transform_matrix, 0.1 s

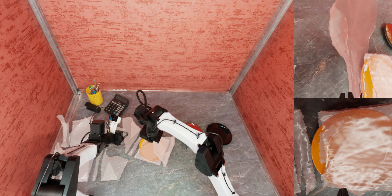R 306 37 94, 0 7 -100, -42 -90 -6, 0. L 349 169 81, 50 -69 -52, -44 -72 54, 4. Camera -64 66 870, 65 -1 -76, 0 -100 2
right matrix: 0.906 -0.424 0.001 0.306 -0.423 -0.904 0.066 0.037 -0.027 -0.060 -0.998 0.094; gripper: 0.000
left matrix: 0.748 -0.437 0.500 0.349 0.044 -0.718 -0.694 0.169 0.663 0.541 -0.518 0.081; gripper: 0.004

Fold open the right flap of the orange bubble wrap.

right matrix: 0.899 -0.436 0.042 0.292 -0.438 -0.894 0.097 0.009 -0.004 -0.105 -0.994 0.111
left matrix: 0.747 -0.438 0.500 0.349 0.044 -0.718 -0.695 0.168 0.663 0.541 -0.518 0.081; gripper: 0.000
